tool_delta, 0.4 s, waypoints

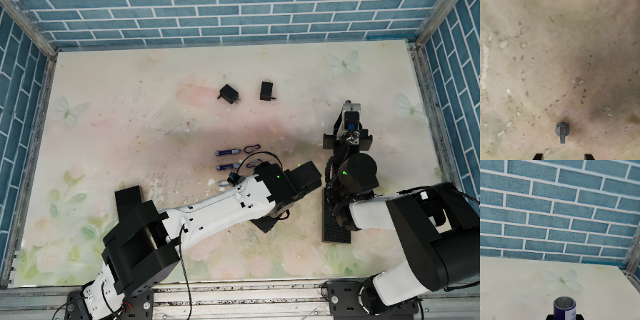R 239 665 367, 13 -4 99, 97 -20 -14, 12. L 53 790 149, 0 100 0, 64 0 77, 25. Camera 828, -1 94 34, 100 2 0

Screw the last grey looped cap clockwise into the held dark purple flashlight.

R500500500500500500488 L500499517500500503501
